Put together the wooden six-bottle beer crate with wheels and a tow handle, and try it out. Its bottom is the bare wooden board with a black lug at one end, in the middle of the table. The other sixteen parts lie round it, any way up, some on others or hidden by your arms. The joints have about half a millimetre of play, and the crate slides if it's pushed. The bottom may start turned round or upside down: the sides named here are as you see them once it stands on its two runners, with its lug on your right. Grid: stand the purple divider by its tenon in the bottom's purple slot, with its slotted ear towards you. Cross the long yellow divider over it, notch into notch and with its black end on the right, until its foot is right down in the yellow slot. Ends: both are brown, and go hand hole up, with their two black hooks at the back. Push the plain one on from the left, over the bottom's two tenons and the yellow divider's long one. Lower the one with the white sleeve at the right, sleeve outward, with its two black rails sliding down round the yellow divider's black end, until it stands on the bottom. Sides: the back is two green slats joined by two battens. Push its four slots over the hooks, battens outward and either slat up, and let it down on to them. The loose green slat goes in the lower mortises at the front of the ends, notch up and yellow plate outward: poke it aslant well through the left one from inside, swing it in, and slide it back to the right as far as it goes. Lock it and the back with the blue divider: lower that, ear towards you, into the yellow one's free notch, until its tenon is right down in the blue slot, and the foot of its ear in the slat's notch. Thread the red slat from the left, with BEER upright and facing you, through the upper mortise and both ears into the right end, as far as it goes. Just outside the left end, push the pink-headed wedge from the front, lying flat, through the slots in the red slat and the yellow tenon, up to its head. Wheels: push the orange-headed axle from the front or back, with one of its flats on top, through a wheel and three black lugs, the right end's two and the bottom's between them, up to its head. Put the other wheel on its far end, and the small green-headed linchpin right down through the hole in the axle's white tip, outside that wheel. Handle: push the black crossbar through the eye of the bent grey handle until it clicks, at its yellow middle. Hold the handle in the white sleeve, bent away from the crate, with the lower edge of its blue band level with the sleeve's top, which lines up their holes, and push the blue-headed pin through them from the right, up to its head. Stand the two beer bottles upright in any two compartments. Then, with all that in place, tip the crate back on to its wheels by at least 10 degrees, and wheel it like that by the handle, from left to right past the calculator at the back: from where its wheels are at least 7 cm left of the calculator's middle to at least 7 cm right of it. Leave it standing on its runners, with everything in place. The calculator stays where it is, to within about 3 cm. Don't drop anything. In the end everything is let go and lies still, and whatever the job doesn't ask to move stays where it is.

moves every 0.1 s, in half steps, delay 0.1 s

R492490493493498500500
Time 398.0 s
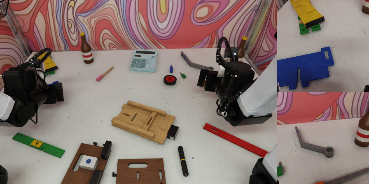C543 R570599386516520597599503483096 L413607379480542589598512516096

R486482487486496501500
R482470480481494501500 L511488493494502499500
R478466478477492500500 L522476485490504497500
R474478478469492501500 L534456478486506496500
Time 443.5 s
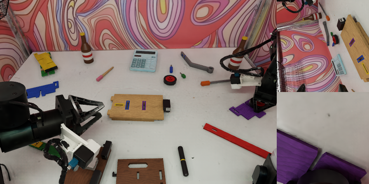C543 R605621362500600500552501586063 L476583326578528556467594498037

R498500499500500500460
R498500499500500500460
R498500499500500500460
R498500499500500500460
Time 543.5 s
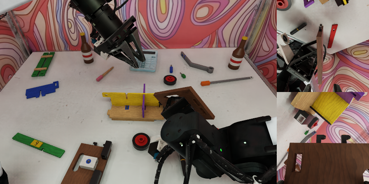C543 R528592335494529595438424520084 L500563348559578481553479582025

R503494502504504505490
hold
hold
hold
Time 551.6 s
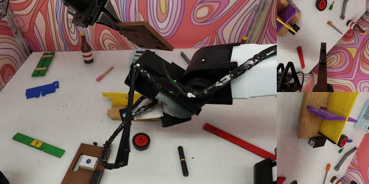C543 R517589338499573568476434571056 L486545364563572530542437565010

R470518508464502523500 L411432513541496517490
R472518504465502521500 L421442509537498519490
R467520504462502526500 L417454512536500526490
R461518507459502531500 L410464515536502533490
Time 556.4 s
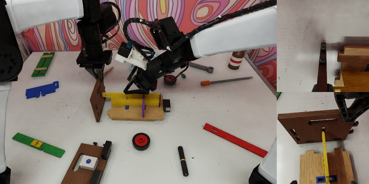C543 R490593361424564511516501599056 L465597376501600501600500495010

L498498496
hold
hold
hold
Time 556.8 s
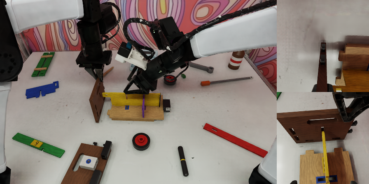C543 R490593361424564511516501599056 L465597375500600501600500495010

hold
R523496500501498494514
R545492498500496488514
R571496497499494481508
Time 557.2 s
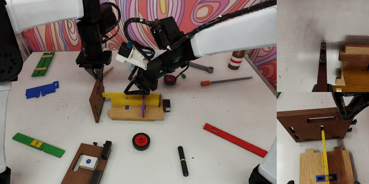C543 R491593361425565511516501599065 L465597375500600500600500495010

R586500492499492478500
R591504483498490476500
R592514477499488474500
R589524475499486474500
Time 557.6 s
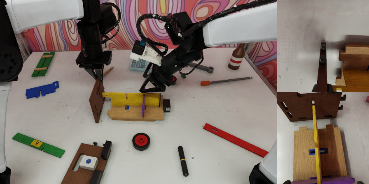C543 R504594363432572510516501599070 L465597375500600500600500495010

R590530473497486473500
R562522476498488480500
R560528477499488481500
R560536480499486481500
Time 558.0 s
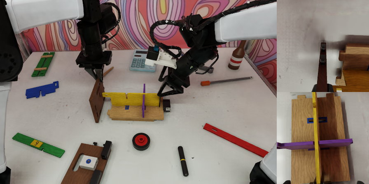C543 R517598362440580508513501599070 L465597375500600500600500495010

R568542482498488480500
R565550480495490481500
R557558473492490482500
R536562470490490485500
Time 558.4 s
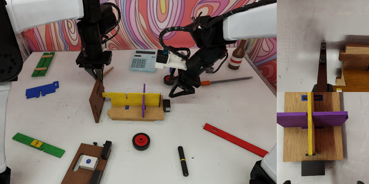C543 R526600364446584509511496599070 L465597375500600500600500495010

R518562469488490488500
R500556472489492491500
R492552477491494495500
R488550481492496498500
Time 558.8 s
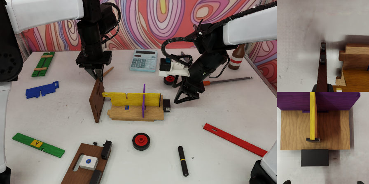C543 R530606363450586507508497600070 L465597375500600500600500495010

R482550480492496498500
R480550479492496498500
R480550479492498498500
R484540479491498499500
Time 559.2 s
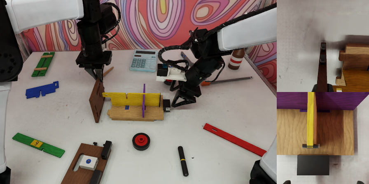C543 R528611363450587507507496600070 L465597375500600500600500495010

R486538480491500499500
R487538479491500499500
R486540476489500498500
R489536475489500498500
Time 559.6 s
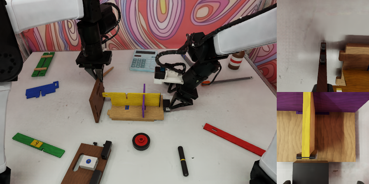C543 R526614364450586507507495600070 L465597375500600500600500495010

R491536476489500498500
R491536476489500498500
R489538475489498498500
R490536473488498497500
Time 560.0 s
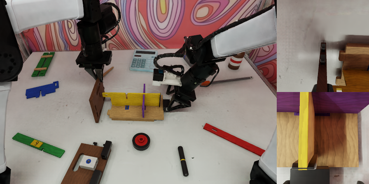C543 R525616364450586507507496600070 L465597375500600500600500495010

R493532473488500497500
R495526474489500498500
R496524472490500497500
R496524472490498497500
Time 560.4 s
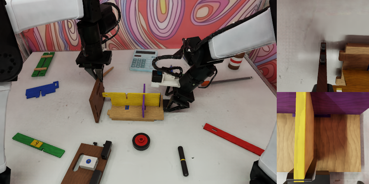C543 R524617364450586507507496600070 L465597375500600500600500495010

R497524473489498498500
R499518478491500499500
R500514484494500499500
R499506490
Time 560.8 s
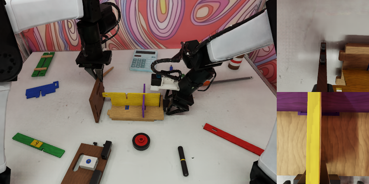C543 R524619361451587505506498600070 L465597375500600501600500495010

R498500496
hold
hold
hold
R500500500500500500460
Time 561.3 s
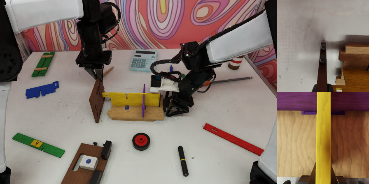C543 R524620361451587504506499600070 L465597375500600501600500495010

R500500500500500500460
R500500500500500500460
R500500500500500500461
R500500500500500500461
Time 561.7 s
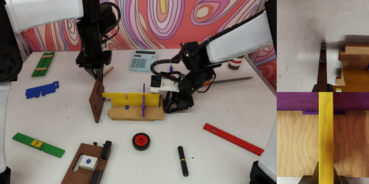C543 R524620360451587504506500600040 L465597375500600501600500495010

R500500500500500500461
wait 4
L507502500
L513502498
L513502498
L516502500
L515502502
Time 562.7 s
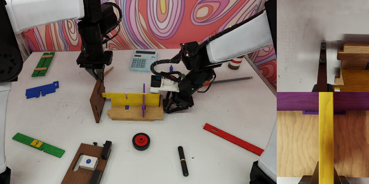C543 R524620360451587504506500600040 L466597375500600501600500495010

L515502502
L517502503
L514502504
L511504504
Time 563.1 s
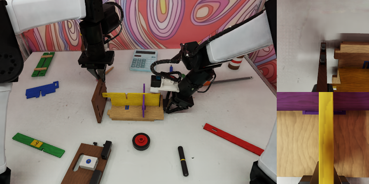C543 R524620360451587503506500600040 L467596374500600501600500494010

L510506506
L510508506
L509508505
L509508505
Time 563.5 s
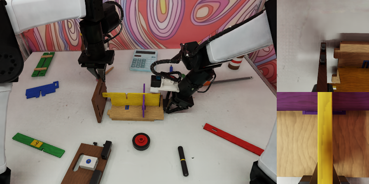C543 R524620360451587503506500600040 L467596374500600501600500495010

L509510505
L507512504
L505512503
L503508502
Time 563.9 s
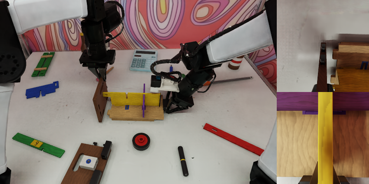C543 R524620360451587503506500600040 L468596375499600501600501495010

L501504503
L499500502
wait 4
L507500500
L514500499
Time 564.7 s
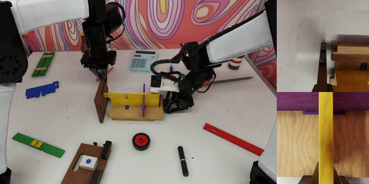C543 R524620360451587503506500600040 L469597375500600501600500495010

L514500499
L514502496
L514500496
L514500496
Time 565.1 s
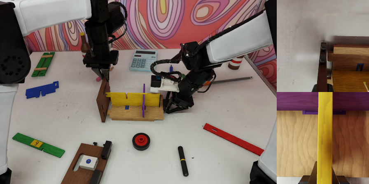C543 R524620360451587503506500600040 L470597375500600501600500495010

L514500496
L516500496499498497490
L518500497499498495490
L517500498
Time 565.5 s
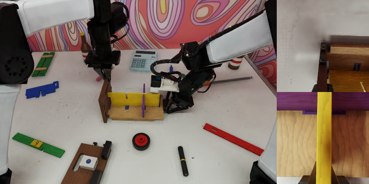C543 R524620360451587503506500600040 L472597375500600501600500495010

L513500498
L507500500
L505500499
L505500499
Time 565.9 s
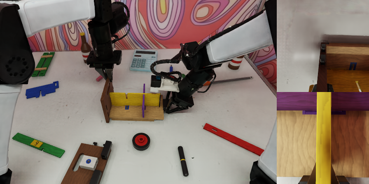C543 R524620360451587503506500600040 L473597375502600501600498496010

L505500499
L504500500
L505500499
L504500500
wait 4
